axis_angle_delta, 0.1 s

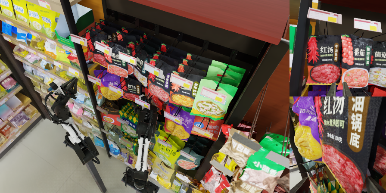R 419 50 1157, 42 91 -1, 91 -42 -1, 78. L 165 275 1466, 86 -8 51, -14 -99 8, 10. Camera -302 -446 2273, 54 33 -77, 52 -85 0

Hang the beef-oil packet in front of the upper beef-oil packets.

right position: 0.6 2.0 -0.1; rotation: -0.07 0.34 -0.94 1.2; gripper: 7.9
left position: 0.0 0.0 0.0; rotation: -0.84 -0.49 0.24 0.1; gripper: 1.0
